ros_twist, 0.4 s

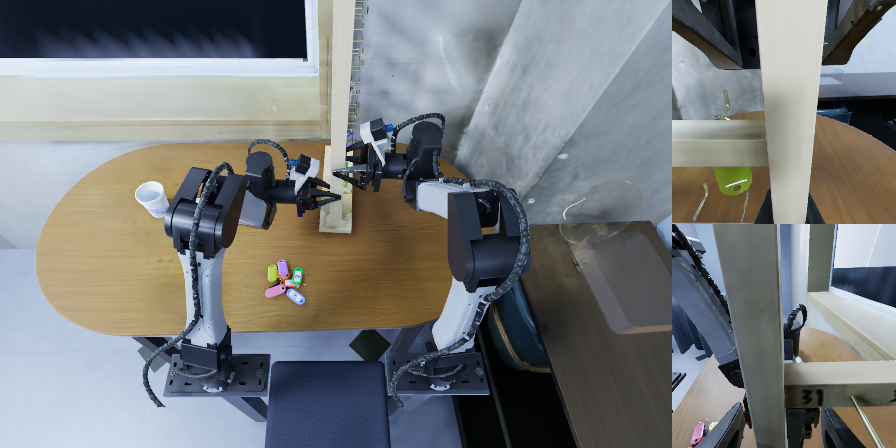R 376 -22 244, 5 100 0, 100 -5 -3, 52. L 371 -18 144, -5 -100 0, -100 5 0, 14. Camera -172 5 835, 55 -3 -83, -1 -100 2

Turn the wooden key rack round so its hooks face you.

right_twist: {linear: {x: 0.000, y: 0.000, z: 0.000}, angular: {x: 0.00, y: 0.00, z: 0.00}}
right_gripper: {position: 0.047}
left_twist: {linear: {x: -0.007, y: -0.003, z: -0.002}, angular: {x: 0.00, y: 0.02, z: -0.05}}
left_gripper: {position: 0.000}
